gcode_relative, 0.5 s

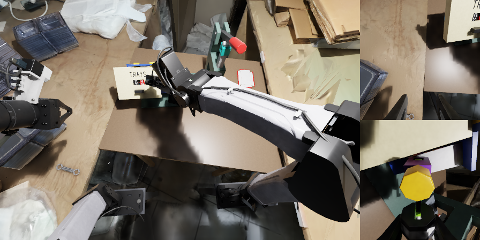R 372 -19 142, 68 -3 -73, 70 -27 66, 40. L 241 317 228, 53 -7 -85, -14 -99 0, 40. Camera 32 10 599, 41 -4 -91, -6 -100 1

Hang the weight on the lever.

T1 G91 G1 X4.2 Y2.8 Z-3.1 A0.1 B0.0 C-0.2 S0.0
T2 G91 G1 X0.0 Y0.0 Z0.0 A0.0 B0.0 C0.0 S40.2
